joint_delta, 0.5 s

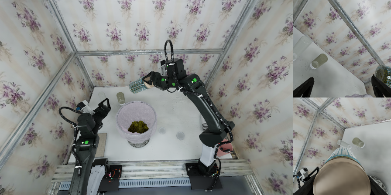R joints 37 109 138 -59 -14 44, 367 25 429, 54 70 -47, 28 -68 -68, 75. L joints 4 39 38 -5 8 -49, 296 298 318, 99 -7 -10, 3 -65 76, 92. Camera -127 53 878, 64 -2 -77, -2 -100 0

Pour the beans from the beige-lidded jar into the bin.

R519470509552509533484 L500500500500500500501
